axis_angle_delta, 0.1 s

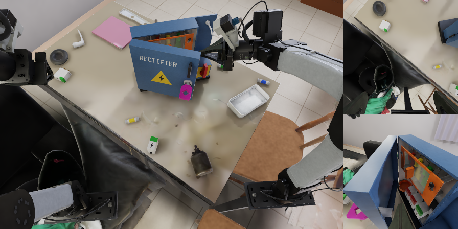R 395 -82 223, 21 94 -27, 98 -21 1, 0. L 266 359 304, 46 2 -89, 2 -100 -1, 92. Camera -60 53 693, 46 -5 -88, -6 -100 2

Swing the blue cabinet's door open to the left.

right position: -0.1 1.1 -0.2; rotation: 0.63 0.33 0.70 1.6
left rotation: 0.11 -0.99 -0.02 0.1
